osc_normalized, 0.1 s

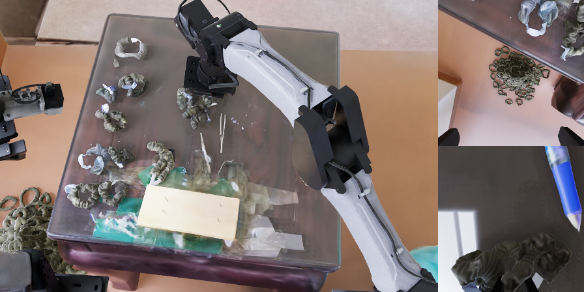R 431 51 41, 21 16 -96, -2 -99 -17, 17. L 252 372 159, 13 0 -99, -91 -39 -12, 92. Camera -88 -7 843, 44 3 -90, 5 -100 0

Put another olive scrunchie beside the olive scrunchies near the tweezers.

[-0.012, -0.012, 0.082, 0.000, 0.000, 0.000, 0.74, 0.000, 0.000, 0.000, 0.000, 0.000, 0.000, -1.00]
